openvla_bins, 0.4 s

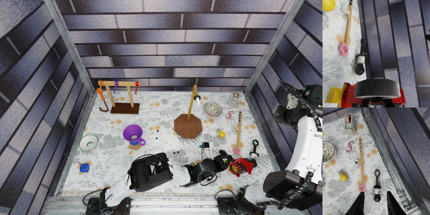R 527 45 717, 24 13 96, 91 32 -27, 35. L 331 247 797, 88 -29 37, 19 -50 -84, 16. Camera 893, 0 -63 -78

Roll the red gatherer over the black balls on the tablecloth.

129 128 128 128 127 127 96 70 101 129 195 112 184 0
